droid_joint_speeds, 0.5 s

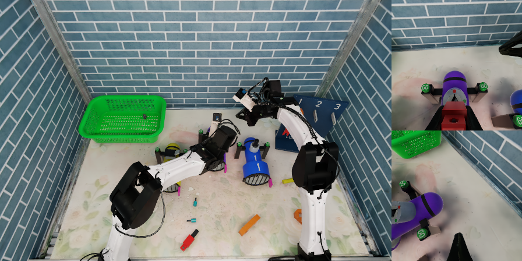R joints 7 132 123 -46 -34 -39, 557 -143 158, 41 62 -67, 83 -55 0, 0. L joints -46 119 90 -7 -35 -23, 456 -37 160, 87 -9 -48, -10 -100 1, 23. Camera -106 45 886, 63 0 -78, -1 -100 0

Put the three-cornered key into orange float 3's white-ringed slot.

[0.00, 0.00, 0.00, 0.00, 0.00, 0.00, 1.00, -0.03, 0.01, 0.02, -0.01, -0.02, -0.02, 1.00]
